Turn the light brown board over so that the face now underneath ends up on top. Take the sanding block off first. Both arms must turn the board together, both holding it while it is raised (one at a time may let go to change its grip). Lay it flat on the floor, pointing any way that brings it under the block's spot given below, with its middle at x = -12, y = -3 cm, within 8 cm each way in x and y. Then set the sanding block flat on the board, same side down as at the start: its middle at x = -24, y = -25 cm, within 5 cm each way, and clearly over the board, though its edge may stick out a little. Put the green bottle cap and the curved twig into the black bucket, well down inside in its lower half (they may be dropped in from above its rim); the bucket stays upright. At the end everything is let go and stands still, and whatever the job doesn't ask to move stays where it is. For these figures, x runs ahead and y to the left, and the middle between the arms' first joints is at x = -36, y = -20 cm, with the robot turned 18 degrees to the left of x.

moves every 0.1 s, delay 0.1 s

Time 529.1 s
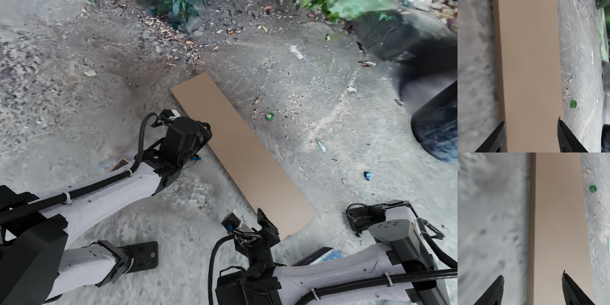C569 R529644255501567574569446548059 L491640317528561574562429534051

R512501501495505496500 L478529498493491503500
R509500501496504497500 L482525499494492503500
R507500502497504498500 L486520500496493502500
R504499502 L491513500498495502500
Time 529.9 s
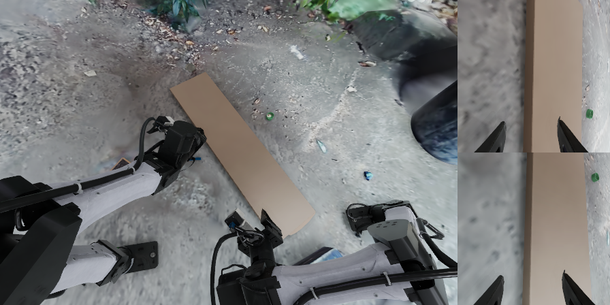C569 R533645255507570571568445548059 L486647316520566572561434543051

R499498502 L501499501
R499498500 L502498501
R499498500 L501498501
R499498500 L501498501
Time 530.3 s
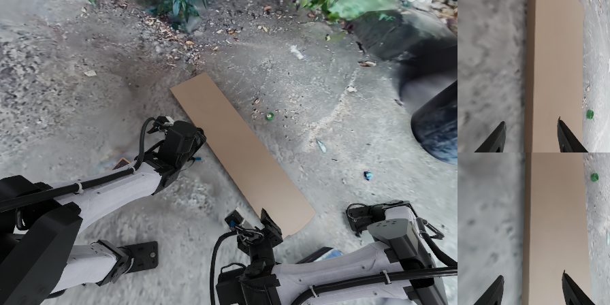C569 R533645255507570571568445548059 L485647316520566572561434544051

L501498501
L501498501
L501498501
R500489500497500500500 L501486501
R500479500493500500500 L501474501
R500468501485500501500 L500456501
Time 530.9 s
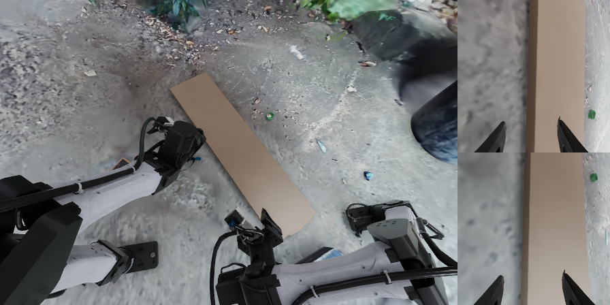C569 R533644256508570570568444548059 L484649314518570569563438547051

R500458503479499502500 L500436505506501497500
R503460514481500501500 L492444502506508501500
R506468523485500499500 L483463496504516506500
R510487531490498497500 L479483489501520509500
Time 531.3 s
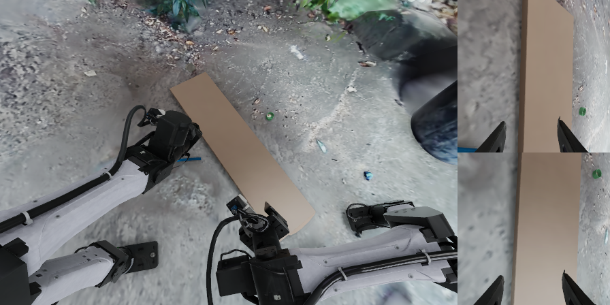C569 R533632262508581558571455554059 L479635314518569570565438544051

R511498534492497497500 L481491486501523510500
R513502531494496496500 L486496483500522509500
R514503532494495497500 L485502480499522509505
R514504533493494499500 L484504478498523510505
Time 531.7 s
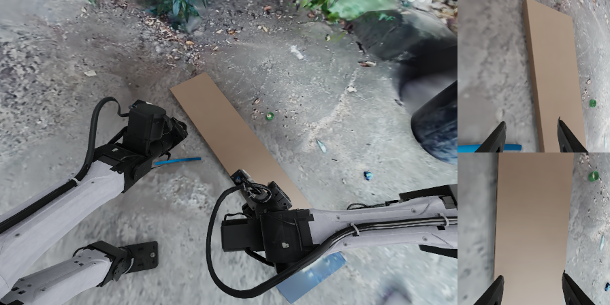C569 R535632274509584553572458555059 L471634312522572566577446533053

R515504531492494499500 L485503479499521509500
R515503532492493500500 L485501480500522509500
R514504533491492500500 L483501479499522509500
R514505529491492499500 L484502480499521508500
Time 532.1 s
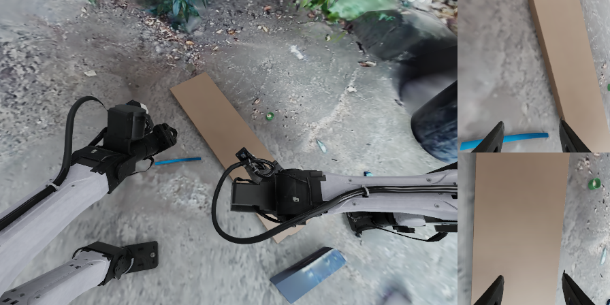C569 R537633288505588548572464559059 L462635307524577559587456522055

R514505530491492500500 L485500481500522508500
R513505530490492501500 L485499481500523509500
R513504527491492501500 L486497482501522508500
R513502528491492501500 L486493485502522508506
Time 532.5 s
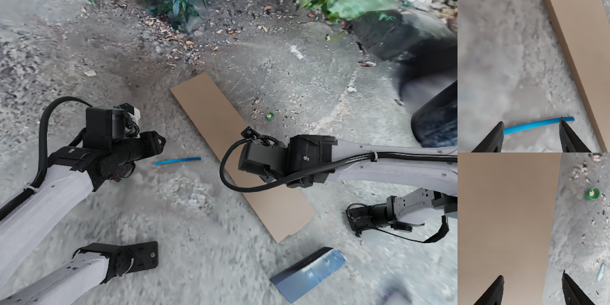C569 R540634300502591542572469562059 L454637302525582552593464512055

R512501528490491502500 L485489486502523508506
R510501526490492502500 L486486490503521507500
R510500527490492503500 L486480495506522507500
R506499528490491504500 L484479494506523508500
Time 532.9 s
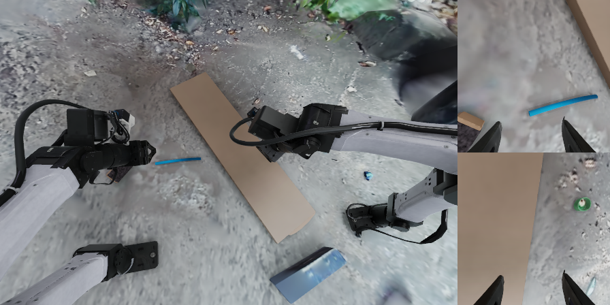C569 R545635314500594534571476566059 L445638296525587542596474496060

R502497527491491505500 L485480494506521507500
R499498530492491506500 L485482495506522507500
R499504531491491506500 L484484494506523508500
R499510528491491505500 L485486495505521508500
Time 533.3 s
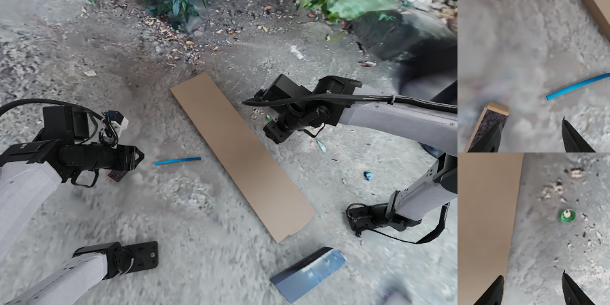C569 R548632326494596529571484569059 L437637292524590536596482480060

R500517529490492504500 L483492495505522508506
R498519528490491504500 L482497494504521508506
R498518526490492504500 L482500493503520507500
R498516514492492503500 L490499496502516505500
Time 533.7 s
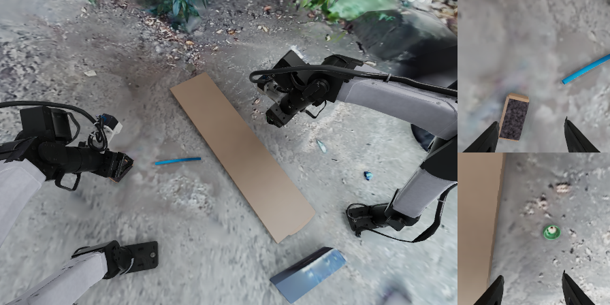C569 R550634337491597523570490571059 L431637289522592534594490466066

R496515510493493503500 L492500497502514504500
R494514508493493504500 L493500498502512504500
R495516510493494503500 L492501497501510504500
R498517508494495502500 L494502496500509503500
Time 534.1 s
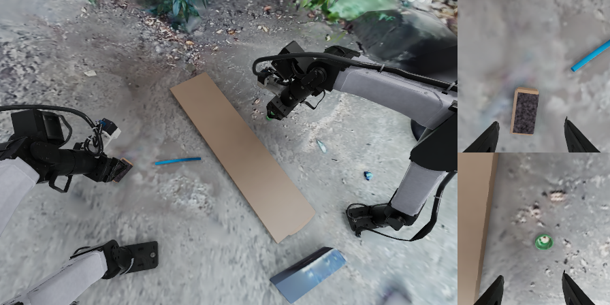C569 R550637344487598518568495573059 L426638288521593532589495454066

R497516506494495502500 L495502496500508503500
R496513504495495503500 L496502496500507502500
R495512504495496503500 L497502496500506502500
R496513504495496502500 L497503495499506501500
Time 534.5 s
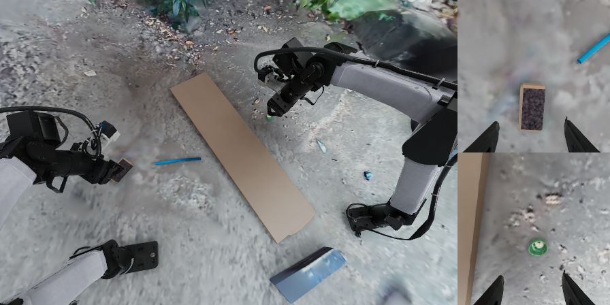C569 R551638347486598516567497574059 L424639287519593531586499449066

R496514504495496502500 L497504495499506501500
R496514502495496502500 L499504495499505500500
R496512499495496502500 L501502496499503500500
R496511497496497502500 L503501497
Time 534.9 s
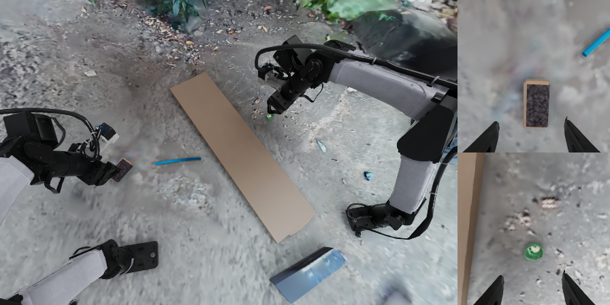C569 R551639349486598515566499575059 L422640286518594530584500446066

R495510496496497502500 L504501497
R495510496496497501500 L504501497
R495510496497497501500 L504501497
R496509497497498501500 L504501497
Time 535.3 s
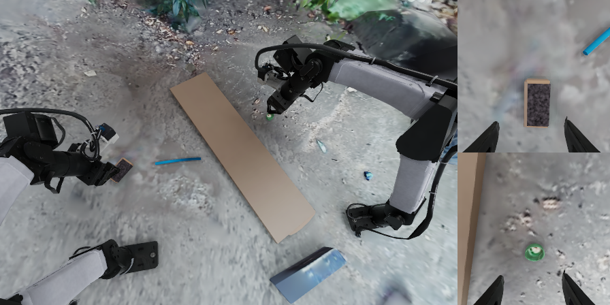C569 R551640349485598513566500575059 L422640286518594530584501446066

R498506498 L504501498
R498504499 L504501498
L503501499
L503501499
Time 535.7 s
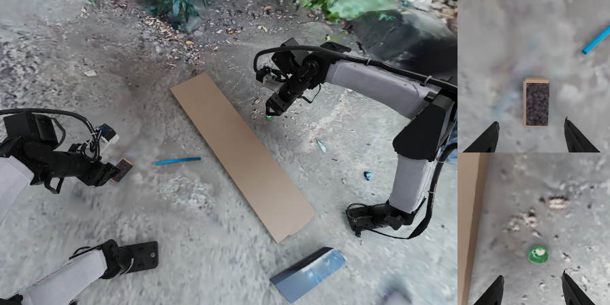C569 R550642348484598510565502576059 L422640286518594529584500446066

L503500499
L503501499
L502500499
hold
hold
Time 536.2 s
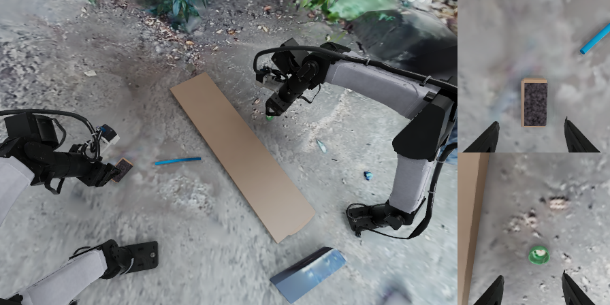C569 R550642348484598511564502576059 L422640286519594529584499446066

hold
R501509501 L500505500
R502519501 L501511501
R506532498 L501516502
R512540492497500496500 L500517503501501500500
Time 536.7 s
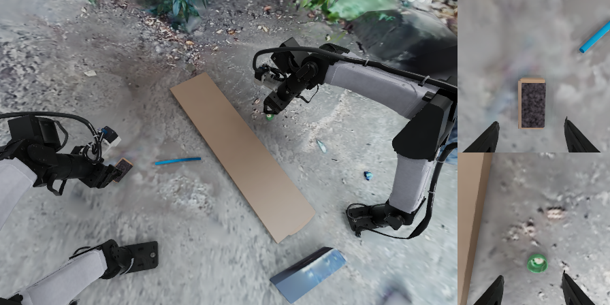C569 R548643350481597514565502576059 L423642285520594529584499446066

R512538491496499496500 L501515502
R510528491496499496500 L501515503
R508519493497499497500 L501515503
R507513494498500498500 L502516503
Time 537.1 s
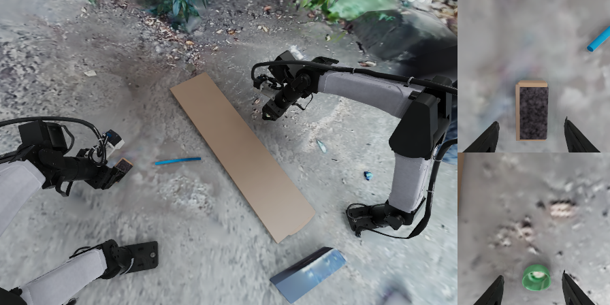C569 R549653350482598513564502577059 L423648285520594529584499445066

R507512493498500498500 L502514502
R507512492497500497500 L501511503
R507511493497500497500 L501510503
R506511493498500498500 L501509503
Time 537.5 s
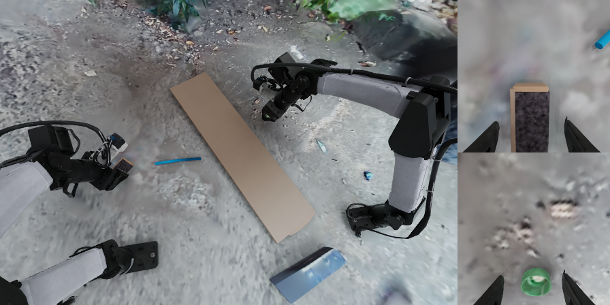C569 R550654350482597513564502577059 L423652285520594529583499445066

R506510493498500498500 L501507503
R507510493497500498500 L500506503
R507510493497500498500 L500506504
R506510493497500498495 L500505503500501500495
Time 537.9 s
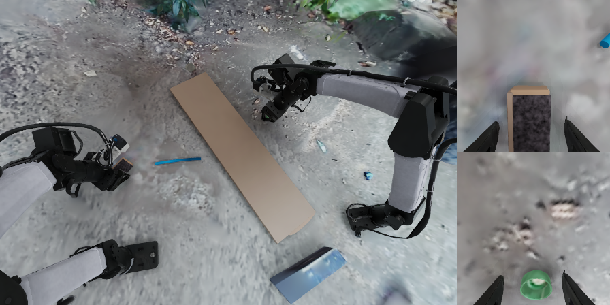C569 R550655350482597513564502576059 L423654285520594529583499445066

R506510493497500498495 L500504502500501500495
R506510492497500498490 L500502503501500501490
R506509492497500498490 L500501503501500501490
R506509492497500498490 L500500504501500501490
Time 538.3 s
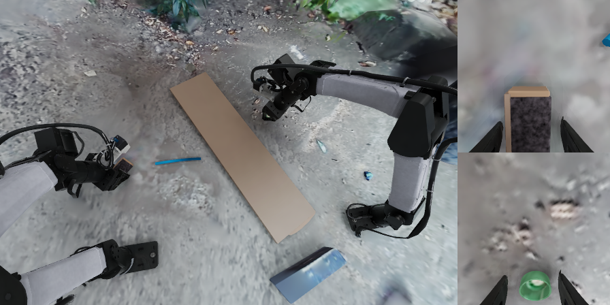C569 R550656349482598513565502576046 L424655285521594528583498444054

R505506494498500498490 L499500504501500501490
R503504496499500499490 L499500504501500501490
R502502498499500499490 L499500502500500501490
R501502497499500499490 L499500501500500500490
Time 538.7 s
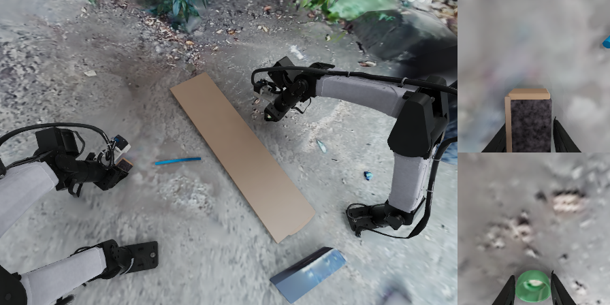C569 R551657349483598512565502576034 L424655286520594529583499444041

R501502497499500499490 L499500501500500500490
R501501497499500499495 L499500501500500500495
R501502497499500499495 L499500501500500500495
R501501498500500499495 L499500501500500500495
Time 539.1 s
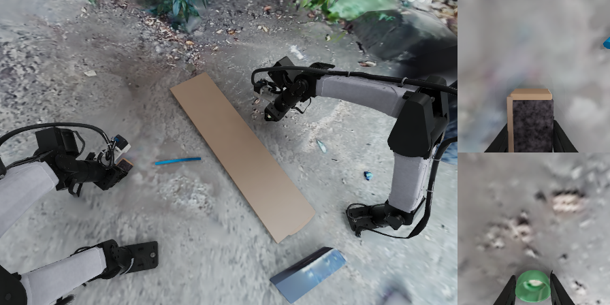C569 R551657349483598512565502576033 L424655286520594529583499444039

R501501498500500499505 L499500500499500500505
R501501498
R501501498
R501501498
R502501499
R502501499
R502501499
R501501499
hold
R501496499 L501493500
R501490500501501501500 L502487500
R501469501504505502500 L509473500
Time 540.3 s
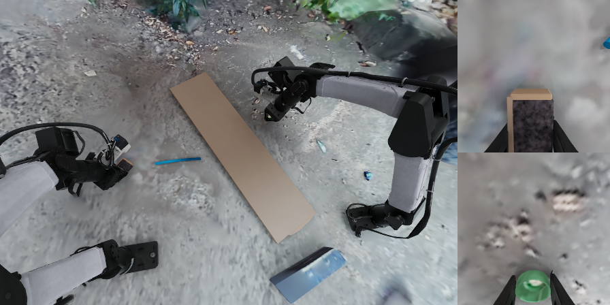C569 R551657349483598512565502576033 L424655285521594527583497444039

R501447502507509503500 L514461502503499501500
R508437505510510505500 L517458506506499503500
R509429512514509508500 L517462509507498503500
R515429512515508508500 L519470504505497503500
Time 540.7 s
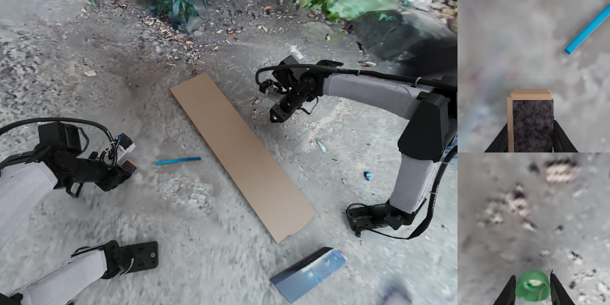C569 R556651345487599511570501572033 L431647283523594524581495442039

R511443512513507507500 L513477503504496502500
R518452513511507505500 L514481503505496502500
R524457512510506505500 L516484502504496502500
R528455512510506505500 L521485500504497502500
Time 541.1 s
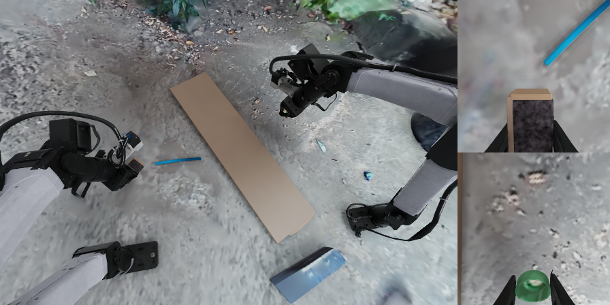C569 R563640344486597518574498568033 L439643283523594525581496441039

R529450513511506506500 L522488498503496502500
R528449512512505506500 L522491497503495502500
R529451510512505505500 L522493495502495502500
R529453509511504505500 L521495494502495502500
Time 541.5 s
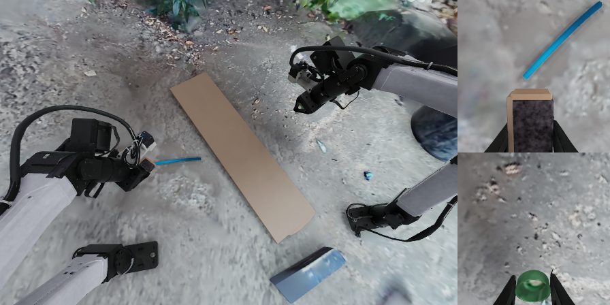C569 R574631345485596523578498562033 L448641283522594525580497440039

R529453509511504504500 L521496494503494501500
R530454509511503504500 L521497495503494501500
R529454508512503505500 L521497495503494501500
R530454508512503504500 L521497495502494501500
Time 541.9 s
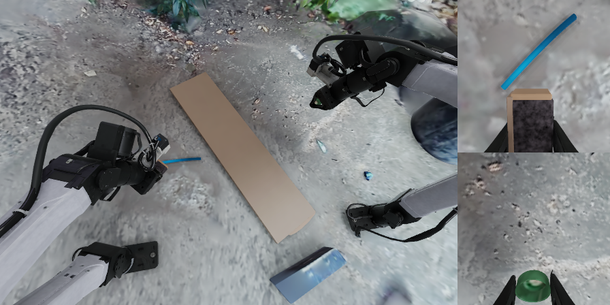C569 R584624345485595528582496557033 L458640281522594525580498440039

R530454507511503504500 L520497495502494501500
R529455507511503504500 L520497496503494501500
R529456506511503504500 L520497498503494501500
R529456505511502504500 L520497498502494502500
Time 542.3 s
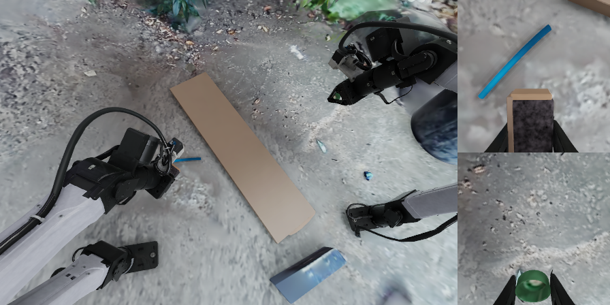C569 R596616346486593533585494552033 L467640278522594525580497440039

R529456505511502505500 L521497499502494502500
R529456504511502505500 L523494503504495501500
R528456503511502505500 L525490506505494500500
R527455503511501504500 L526488508506494499500
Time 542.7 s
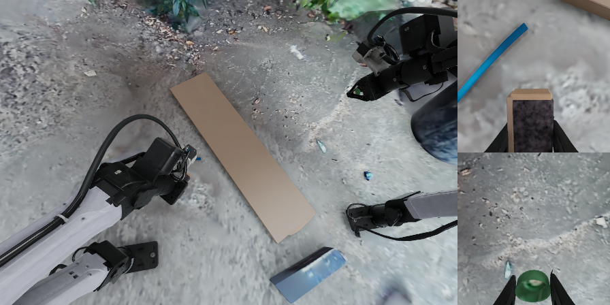C569 R607609345487592537588494547033 L475643275520595522580498440039

R527453504512501504500 L527488507506495499500
R527450506513501505500 L527488507506495499500
R527445508515501505500 L527488507506495499500
R526443508516501505500 L527488507506495498500
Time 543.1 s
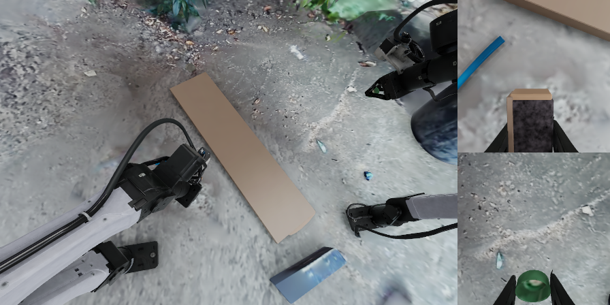C569 R617605344488592537590494543033 L483643274519596523580498440039

R526443507516501504500 L528488507505495498500
R526444507516501504500 L528488507505495498500
R527445506516501503500 L529488507505495498500
R527445505516500503500 L529488506506496498500
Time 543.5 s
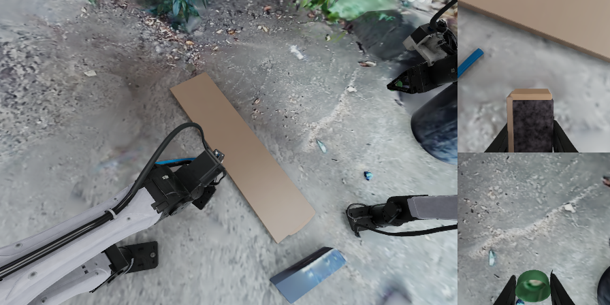C569 R629597345488590542593495537033 L493643272518596523581498441039

R527445504516500502500 L530488506506496498500
R527444504516500502500 L530488506506496498500
R527445504515500502500 L530488506506496498500
R527447504515500501500 L529488506505496498500
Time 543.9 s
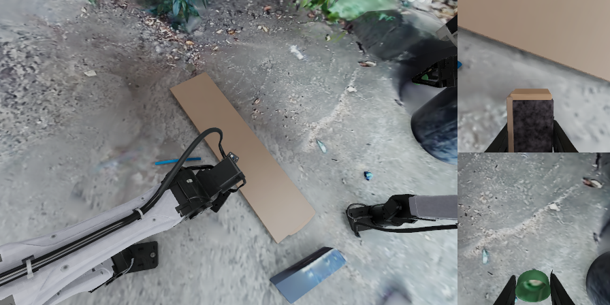C569 R640588344488587547595496532033 L502643271518595523581499441039

R527451506514500501500 L529488505505496498500
R528457506513500501500 L529488505505496498500
R529458505513500501500 L529489504505496499500
R530458504513500500500 L528489503504496499500
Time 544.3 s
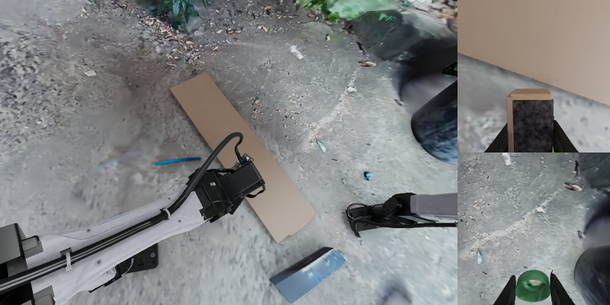C569 R651580344489585552596496527033 L512642270519595524581499441039

R529457504513500500500 L527490503504496499500
R532460503514501499500 L529489503505497499500
R535462502514501499500 L532489502505497499500
R537463500514502499500 L534489502505497499500
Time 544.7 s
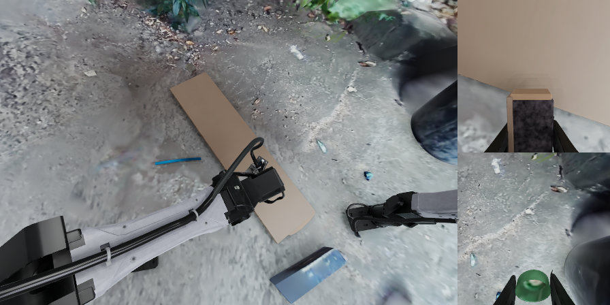C569 R663574343491582556598497520033 L522643269518595524581499442039

R527466501513500499500 L526489504504497499500
R527469500514501499500 L526490504504496499500
R531470499515502499500 L529490503504496499500
R538470498516505498500 L535491501505497498500
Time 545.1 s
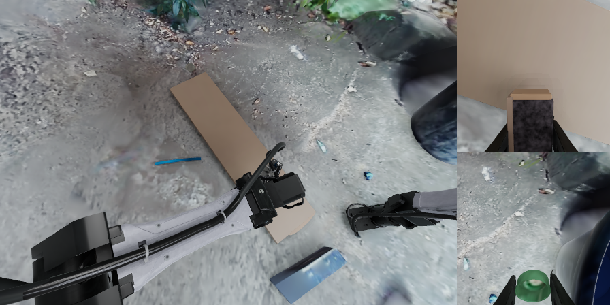C569 R673571342492579560599499515033 L530643268518595524582500442039

R526471501514502497500 L525491502505498499500
R525473500514502497500 L524492503504497499500
R531473499514503497500 L527492504504497499500
R540475496515505498500 L535494503505497498500
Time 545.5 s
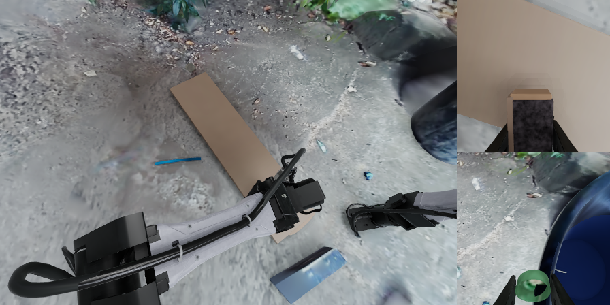C569 R685569340494573568600501507033 L541643266518595525582500442039

R530478498512503497500 L524494502505498499500
R534482496510505496500 L518498503504498499500
R536482497511505496500 L515501505504497499500
R544481495512506496500 L517505506504497499500
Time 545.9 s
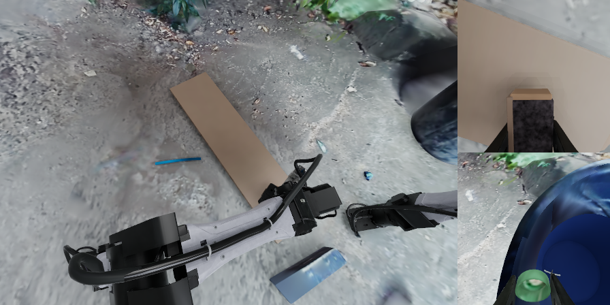C569 R697569338499569573600502499033 L548646265518595525582500443039

R529480497510503497500 L513502504504498499500
R528477498511503497500 L510498505505498499500
R532473498513504495500 L510494506505498497500
R538472495514505495500 L509497507505498498500
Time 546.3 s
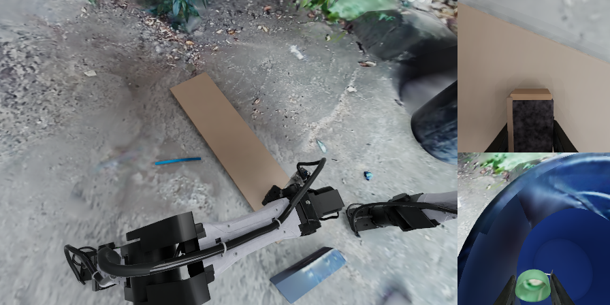C569 R708570337502566575600505493033 L550649264517595525582501443039

R528475496512504496500 L508497507504499498500
R523475498511503497500 L507497507504499498500
R520474499511503496500 L506498506504499498500
R521474498510503496500 L506499506504499498500
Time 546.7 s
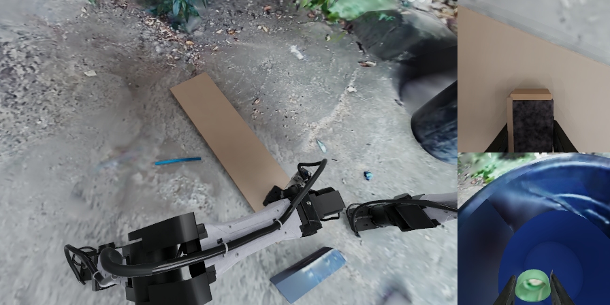C569 R719570335507561579599506486033 L551649264517595526582500443039

R519475498509503496500 L505500506504499499500
R515475499509502496500 L503500506503499500500
R512474499508501495500 L503500506503499500500
R511473499508501495500 L503501506503499500500
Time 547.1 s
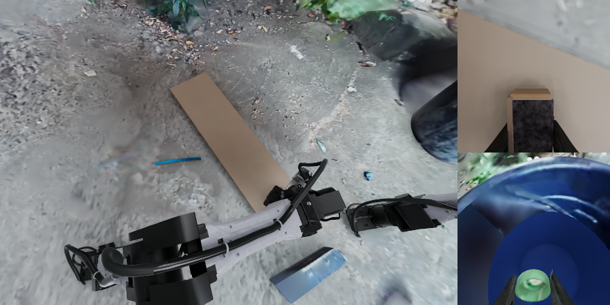C569 R724571334509559580598509482033 L552649264518595526582500443039

R511474499508501495500 L503501506503499500500
R510475499508501495500 L503502506503499500500
R509474500507500494500 L503502506503499500500
R506474500507500494500 L503504506503499500500
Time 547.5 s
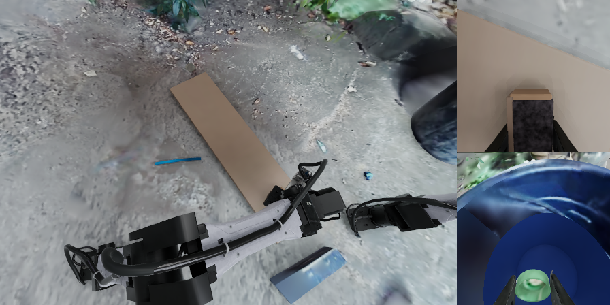C569 R727570333511558581598510480033 L552649264518595526582500443039

R504475500506499494500 L503505506503499500500
R502476500506499494523 L502505506503499500526
R502476500506499494523 L502505506503499500526
R501476500506499494512 L500503505503499501514
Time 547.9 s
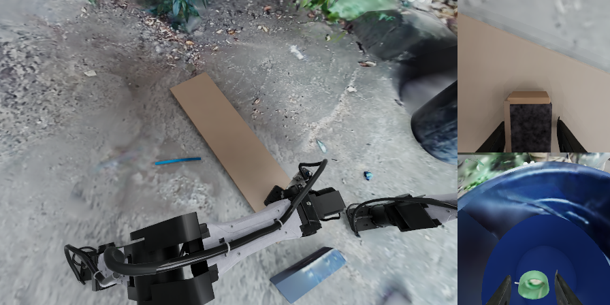C569 R728570333511557581598510480049 L553650265519595526582499443057

R502476500506499494500 L498501506503499501500
R501479500505500495500 L498501506503499501500
R500485500503500497500 L498501506503499501500
R498492500 L498501505503499501500
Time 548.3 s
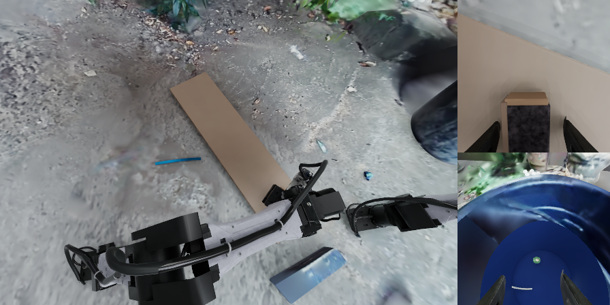C569 R728566333513553584598507481055 L553650265519595527582500443064

R499495500 L499501504
L499501502
hold
hold
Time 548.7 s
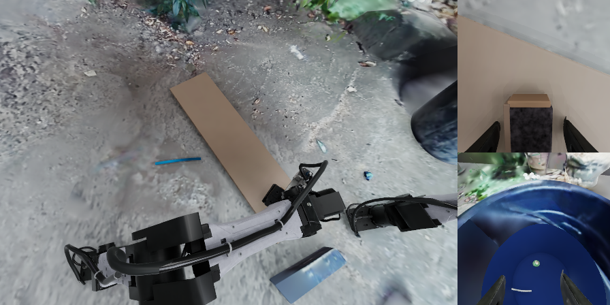C569 R728564333513552584598506481055 L553650265518594528582501443064

hold
hold
hold
hold
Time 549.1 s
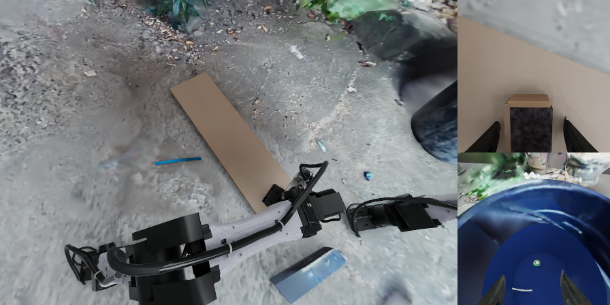C569 R728564333513552584598506481055 L553650265518594529582502443064

R488497499 L499488500
R476494497 L499476500
R463491496 L497461499
R454483495 L500449498500500496500
R456482497501499496500 L502448498500500494500
R459485498 L497442495500500492500
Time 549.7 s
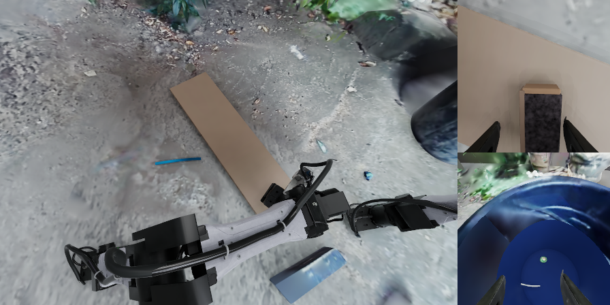C569 R717560331513552584598507481055 L549646265510595529582508444064

R463492498 L491434493500500491500
R465496499 L488430492500500490500
R474497499 L493440493500500490500
R477497498 L492450493500500491500
